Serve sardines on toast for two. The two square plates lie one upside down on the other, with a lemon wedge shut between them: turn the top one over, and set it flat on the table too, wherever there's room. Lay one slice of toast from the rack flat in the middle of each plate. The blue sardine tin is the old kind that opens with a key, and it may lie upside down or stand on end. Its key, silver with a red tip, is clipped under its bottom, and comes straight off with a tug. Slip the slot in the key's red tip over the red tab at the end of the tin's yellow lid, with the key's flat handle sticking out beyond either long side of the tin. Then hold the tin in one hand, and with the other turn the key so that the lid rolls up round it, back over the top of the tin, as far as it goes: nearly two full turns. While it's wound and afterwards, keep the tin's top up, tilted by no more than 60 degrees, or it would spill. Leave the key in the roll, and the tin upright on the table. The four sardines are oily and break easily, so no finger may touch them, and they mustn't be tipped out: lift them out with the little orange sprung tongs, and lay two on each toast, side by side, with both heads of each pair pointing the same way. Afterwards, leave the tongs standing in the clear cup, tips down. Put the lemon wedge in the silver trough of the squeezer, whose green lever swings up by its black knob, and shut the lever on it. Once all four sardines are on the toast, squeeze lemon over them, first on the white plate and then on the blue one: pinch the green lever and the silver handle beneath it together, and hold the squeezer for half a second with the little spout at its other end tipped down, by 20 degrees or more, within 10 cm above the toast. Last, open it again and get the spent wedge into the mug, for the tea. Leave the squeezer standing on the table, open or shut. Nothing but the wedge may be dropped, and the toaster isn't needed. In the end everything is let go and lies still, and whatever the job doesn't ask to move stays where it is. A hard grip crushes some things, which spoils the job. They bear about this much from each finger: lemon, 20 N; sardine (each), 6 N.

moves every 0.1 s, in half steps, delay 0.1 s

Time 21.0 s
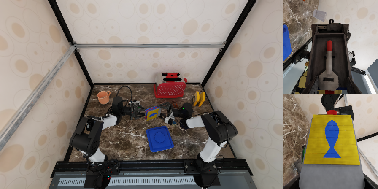C550 R524672358401496512508407535076 L507665352600504493506406532046

L508512489
L506512489
L506512489
L506512491
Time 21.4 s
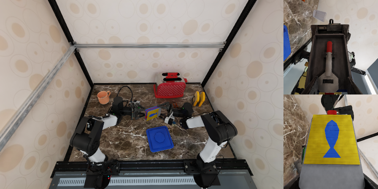C550 R524672358401496512508407535076 L508666352600504493506406532046

L504510491
L501506492
R499500504 L499504494
R499500504 L499502494
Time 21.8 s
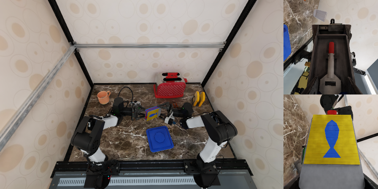C550 R524672358401496512508406534076 L508667351600504493506406533046

R501500504 L501502494
R501500504 L501502494
R501500504 L501502496
L501502496
L501502496
L501502496
L501500496
L501500496
L501500496
L503500496
L505502495
L509500496
L511500496
L511500496498500500477
L511500496500500500477
L506498501500498498487
